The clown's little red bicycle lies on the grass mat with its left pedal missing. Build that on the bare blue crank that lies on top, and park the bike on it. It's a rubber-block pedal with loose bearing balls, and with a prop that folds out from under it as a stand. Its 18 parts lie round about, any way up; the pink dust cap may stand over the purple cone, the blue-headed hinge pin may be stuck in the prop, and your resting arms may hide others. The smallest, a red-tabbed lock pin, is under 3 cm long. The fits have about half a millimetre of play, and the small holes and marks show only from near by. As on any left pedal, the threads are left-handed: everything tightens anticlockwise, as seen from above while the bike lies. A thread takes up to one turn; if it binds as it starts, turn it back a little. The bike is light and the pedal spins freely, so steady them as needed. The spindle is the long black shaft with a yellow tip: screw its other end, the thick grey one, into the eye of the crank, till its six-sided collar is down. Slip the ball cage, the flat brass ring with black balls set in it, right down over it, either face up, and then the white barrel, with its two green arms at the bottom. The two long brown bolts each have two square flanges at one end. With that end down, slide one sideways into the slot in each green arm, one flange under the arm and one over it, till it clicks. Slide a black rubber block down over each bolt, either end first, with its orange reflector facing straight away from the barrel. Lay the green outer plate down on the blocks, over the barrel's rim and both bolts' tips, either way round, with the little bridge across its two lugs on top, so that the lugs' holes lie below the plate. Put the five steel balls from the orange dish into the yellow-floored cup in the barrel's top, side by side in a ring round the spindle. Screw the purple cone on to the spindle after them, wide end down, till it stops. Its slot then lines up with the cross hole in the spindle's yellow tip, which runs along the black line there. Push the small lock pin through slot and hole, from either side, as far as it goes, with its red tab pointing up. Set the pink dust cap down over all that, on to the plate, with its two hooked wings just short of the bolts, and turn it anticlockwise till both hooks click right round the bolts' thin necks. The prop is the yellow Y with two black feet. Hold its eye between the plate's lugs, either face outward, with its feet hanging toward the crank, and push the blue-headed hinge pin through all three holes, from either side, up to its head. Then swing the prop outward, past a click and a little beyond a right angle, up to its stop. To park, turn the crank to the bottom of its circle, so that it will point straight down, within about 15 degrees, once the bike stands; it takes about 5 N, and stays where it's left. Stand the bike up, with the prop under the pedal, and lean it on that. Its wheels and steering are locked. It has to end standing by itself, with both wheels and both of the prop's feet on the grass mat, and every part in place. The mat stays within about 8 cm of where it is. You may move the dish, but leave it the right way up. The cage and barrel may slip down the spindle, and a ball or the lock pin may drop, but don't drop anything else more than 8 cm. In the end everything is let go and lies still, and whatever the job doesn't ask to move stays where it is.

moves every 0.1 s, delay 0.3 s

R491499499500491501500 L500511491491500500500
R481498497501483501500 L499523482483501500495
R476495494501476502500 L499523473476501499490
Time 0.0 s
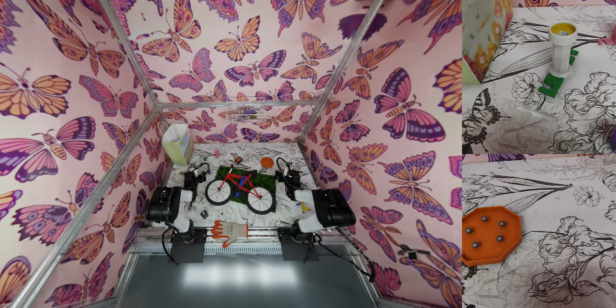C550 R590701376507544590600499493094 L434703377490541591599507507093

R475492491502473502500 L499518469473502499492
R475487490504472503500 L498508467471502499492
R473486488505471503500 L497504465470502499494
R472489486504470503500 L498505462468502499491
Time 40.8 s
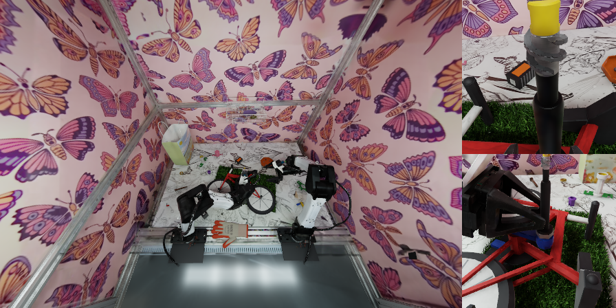C550 R554684361403522498498500600094 L518691361511528595599504488035

L517481497506530494500
L517481495506531494500
L517480494506531494500
L516480493507531493500
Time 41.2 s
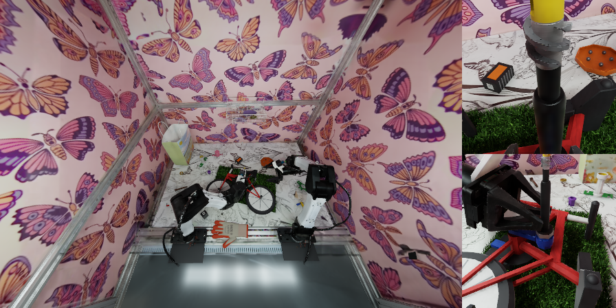C550 R554684361403522498498500600094 L518692361535530589593503462035

L516480492507531493500
L513481493507530494500
L511480495507530494500
L509478496508530494500
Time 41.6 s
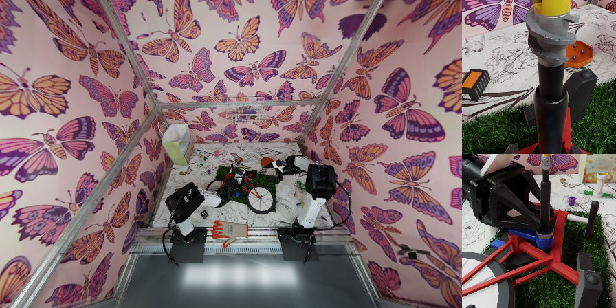C550 R554684361403522498498500600094 L518693361552530580583502445035

L508479496508530494500
L509479496508530494500
L510480497508530494500
L511482497508523495500
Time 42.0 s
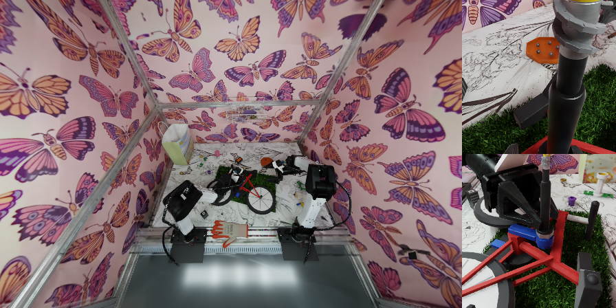C550 R554684361403522498498500600094 L518694362569531566569499428035

L511486496507516496500
L510488496507511497500
L509489498506508497500
L507489500506506497500
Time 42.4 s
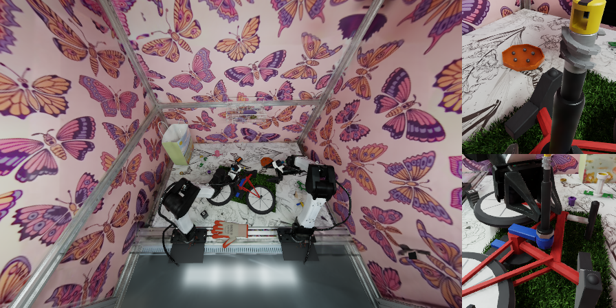C550 R554684361403522498498500600094 L517691363583527549551498414035

L506489501506505497500
L505490502505504497500
L503492502505502497500
L502493502503501498500
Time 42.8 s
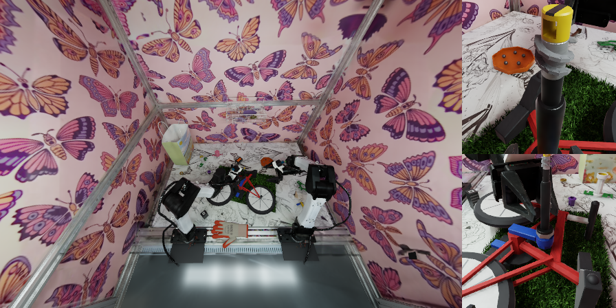C550 R554684361403522498498500600094 L518691362585526545547498412035

L501496501
L500498501
hold
hold
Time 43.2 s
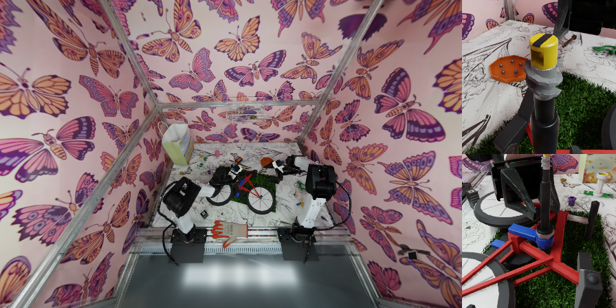C550 R554684361403522498498500600094 L520689362588523543544501410035

hold
L499500501500499500495
L500500501500499500495
L500500501500500500495
L499500501500499500495
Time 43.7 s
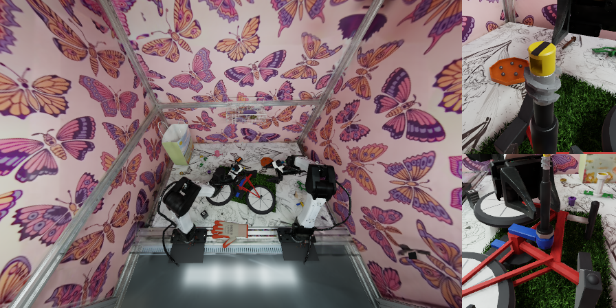C550 R554684361403522498498500600094 L520688362588522543543501410034

L499500500500499500495
L500501500500500500495
L500501500500500500495
L500501500500500500495
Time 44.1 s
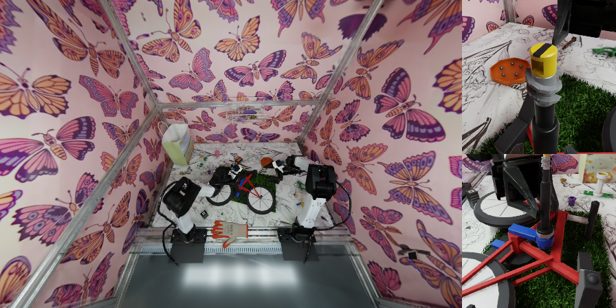C550 R554684361403522498498500600094 L520688362588522543543501410027

L499501500500500500495
L499501500500500500495
L499502500499500500495
L500502499499500501495
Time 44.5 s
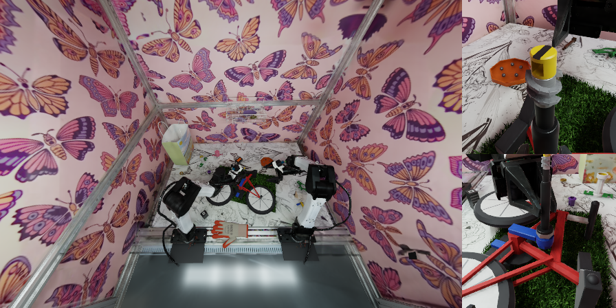C550 R554684361403522498498500600094 L520688362588522543543501410021

L500502500499499501495
L499502500499499501495
L499502500499499501495
L499502500499499501495
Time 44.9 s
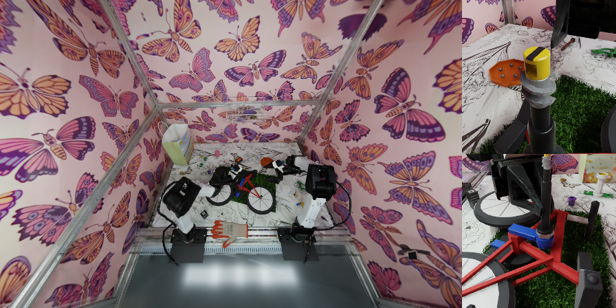C550 R554684361403522498498500600094 L520688362588521542543501410014

L499502501499499501508
L499502501
L499502501
L499502501
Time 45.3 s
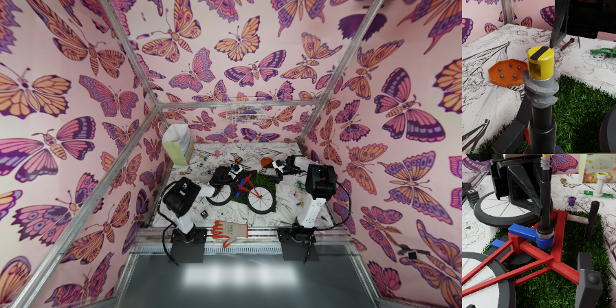C550 R554684361403522498498500600094 L520688362588521542543501410013

L499502500
L499502501
L499502501
L499502501
L499502501
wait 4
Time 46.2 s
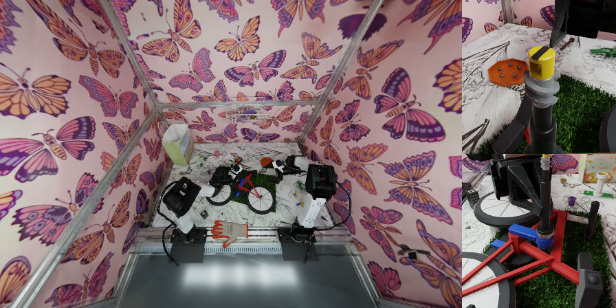C550 R554684361403522498498500600094 L520688362588522542543501410013

hold
L496501506500491500500
L493500512500483500500
L492500511500478500500
L490501507499475499500
L489502505499474499500
